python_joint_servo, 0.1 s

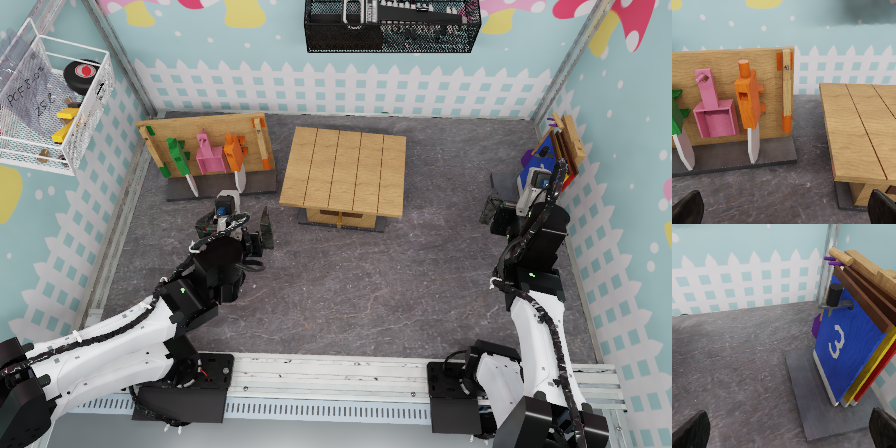R joints -13 50 29 2 -1 -1, 324 -372 218, 92 -20 -33, -20 -98 3, 95. L joints -47 49 21 11 -45 -12, 276 186 210, 98 0 -21, 0 -100 1, 95. Camera -139 -19 922, 48 2 -87, 4 -100 0
right.servo_j([-0.221, 0.866, 0.507, 0.033, -0.015, -0.020])
right.gripper.move(0.095)
left.servo_j([-0.815, 0.846, 0.370, 0.190, -0.789, -0.216])
left.gripper.move(0.095)

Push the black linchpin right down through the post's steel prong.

left.servo_j([-0.816, 0.853, 0.368, 0.188, -0.790, -0.216])
left.gripper.move(0.096)
